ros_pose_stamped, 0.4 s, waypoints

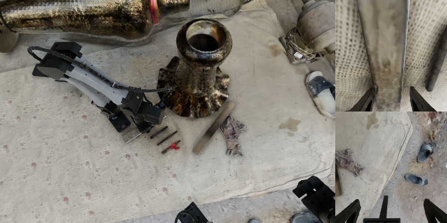R 282 -361 306, 44 -1 -90, 1 -100 1, 92. L 75 165 16, -1 -10 -99, -6 -99 10, 52. Camera 2 -93 841, 23 28 -93, 78 -62 0
right_pose: {position: {x: 0.2820, y: -0.3606, z: 0.3059}, orientation: {x: 0.974, y: 0.006, z: 0.225, w: 0.004}}
right_gripper: {position: 0.0922}
left_pose: {position: {x: 0.0748, y: 0.1649, z: 0.0159}, orientation: {x: 0.998, y: -0.028, z: -0.004, w: 0.051}}
left_gripper: {position: 0.0519}

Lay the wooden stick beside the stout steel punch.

right_pose: {position: {x: 0.2819, y: -0.3604, z: 0.3057}, orientation: {x: 0.974, y: 0.005, z: 0.225, w: 0.004}}
right_gripper: {position: 0.0930}
left_pose: {position: {x: 0.0747, y: 0.1694, z: 0.0693}, orientation: {x: 0.999, y: -0.028, z: -0.002, w: 0.033}}
left_gripper: {position: 0.0533}
